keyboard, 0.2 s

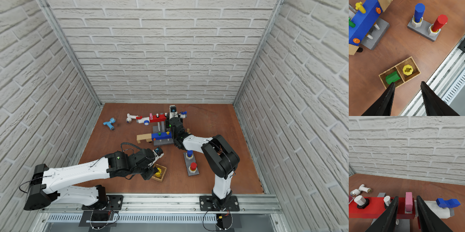R -16 694 597, -15 17 97, 99 0 15, 34. L -112 741 278, 38 87 33, 65 1 -76, 49. Camera 889, 0 77 64, 100 0 0

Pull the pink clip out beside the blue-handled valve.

R> x5
